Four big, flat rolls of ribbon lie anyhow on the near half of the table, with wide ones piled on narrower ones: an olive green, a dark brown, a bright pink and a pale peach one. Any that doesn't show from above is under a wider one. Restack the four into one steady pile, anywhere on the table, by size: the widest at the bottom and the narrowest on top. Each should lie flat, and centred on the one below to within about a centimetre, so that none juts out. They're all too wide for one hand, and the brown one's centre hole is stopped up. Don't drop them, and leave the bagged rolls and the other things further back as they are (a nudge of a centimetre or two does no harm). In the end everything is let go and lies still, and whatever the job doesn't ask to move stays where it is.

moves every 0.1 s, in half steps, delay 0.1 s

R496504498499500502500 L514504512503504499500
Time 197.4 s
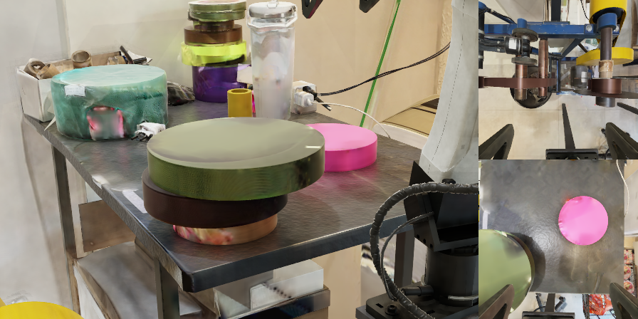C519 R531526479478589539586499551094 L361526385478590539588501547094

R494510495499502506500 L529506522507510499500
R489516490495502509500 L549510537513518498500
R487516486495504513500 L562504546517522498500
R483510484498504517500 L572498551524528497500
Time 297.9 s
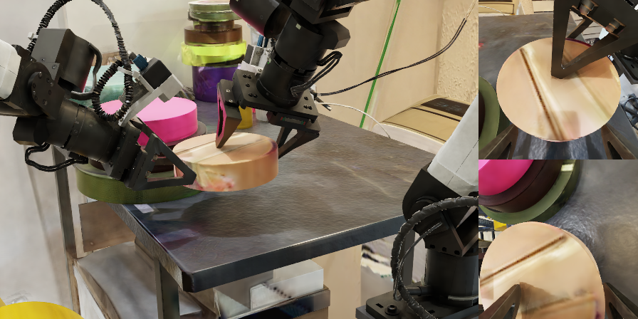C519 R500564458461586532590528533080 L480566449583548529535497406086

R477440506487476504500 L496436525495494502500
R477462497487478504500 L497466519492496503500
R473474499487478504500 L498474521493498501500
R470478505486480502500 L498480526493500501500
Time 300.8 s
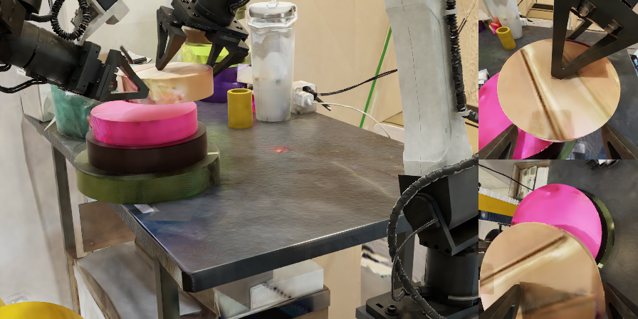C519 R474547490451586515574531560081 L458549476569549554563496423086

R450534492474466502500 L471526564506482501500
R462536478475474500500 L481532549503490499500
R467536472475478500500 L487536538500496500500
R478530459479480505500 L497538528504498500500
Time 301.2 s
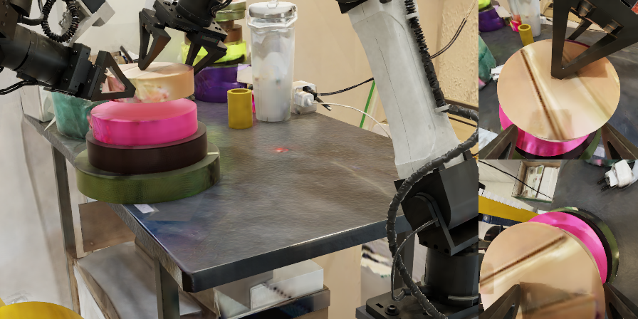C519 R468549498450586513570531565081 L453551482565549559568497427086

R485524451485482508500 L504538522510498498500
R488528446484482510500 L507548517507498499500
R488530446484482510500 L506558514506498501500
R489514444484482510500 L505552512504498502500
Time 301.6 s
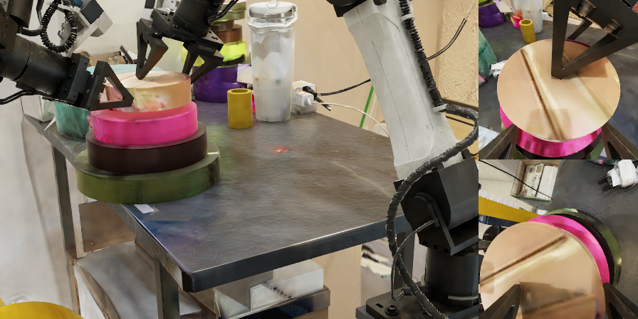C519 R467554498451586511569532565081 L452556483564550558569496427086

R490504445485484510500 L505548512502498501500
R491504443484484510500 L503554508
R492506442482484509500 L503560506496496503500
R491508439480484508500 L502564505494496503500
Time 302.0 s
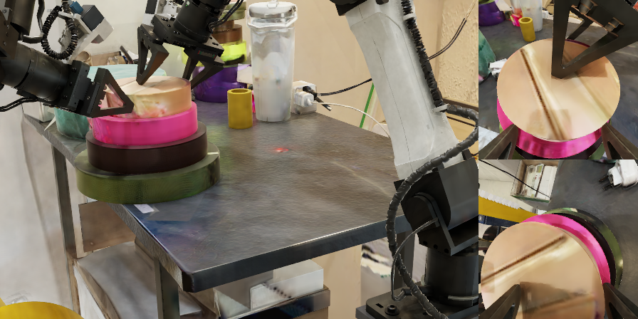C519 R467554498450586512569532565081 L452556483565548559568497427086

R491510439478482507500 L501568503491496504500
R492512437478484507500 L500574500488496505500
R492514437478484507500 L500580500487496504500
R492514437478484507500 L501582498486496506500
R492514437477484506500 L501580498486496506500
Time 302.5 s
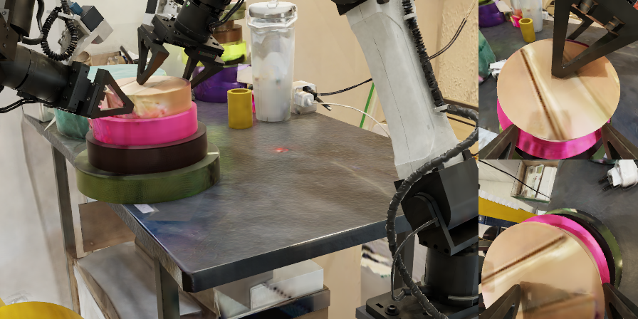C519 R467554498449585512569532565081 L452556483565548559568497427086

R492514437477484506500 L501580498486496506500
R492514437477484506500 L500582500486496506500
R492514437477484506500 L500580500486496506500
R492514437477484506500 L500580500486496506500
R492514437477484506500 L501580498486496506500
R492514437477484506500 L501580498486496506500
R492514437477484506500 L500580500486496506500
R511522458475490505500 L483558493488494505500
R528530481471496503500 L466536487490490506500
R542538497470500502500 L456520481490490506500
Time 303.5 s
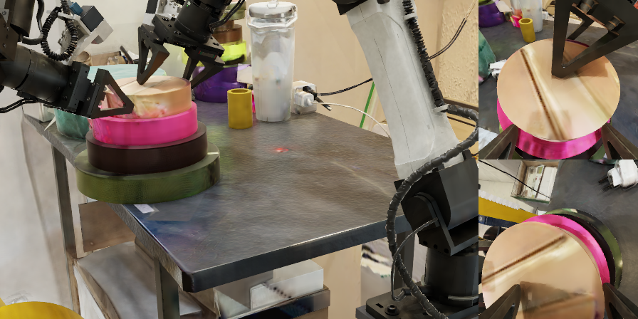C519 R467554498448585511568534565081 L452556483565547559568497427086

R550532504465500506500 L450514471488490505500
R554528508462500507500 L444510464487490507500
R567522515467500498500 L440512455487492507500
R573520511473500491500 L427516455487490507500
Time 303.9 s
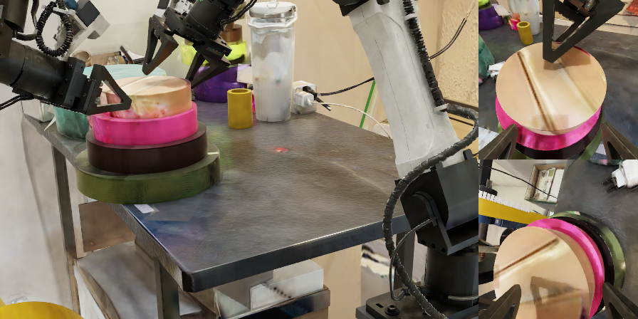C519 R470551503439579504565546561080 L452552479567546558567497426086

R569516502476498485500 L420526454486490509500
R564518498477498483500 L422532455484490510500
R555530490477498483500 L439536466486490509500
R543534487480498487500 L458536476487492507500
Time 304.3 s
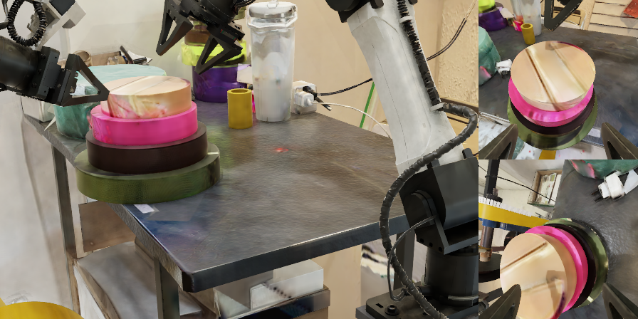C519 R474545507438579505564546562080 L445549474567546559568497426086

R532534485481498490500 L471538482487494507500
R525526491484500492500 L474536489490494506500
R523522494488500494500 L475534491490494506500
R523526494486500493500 L474532493492494507500
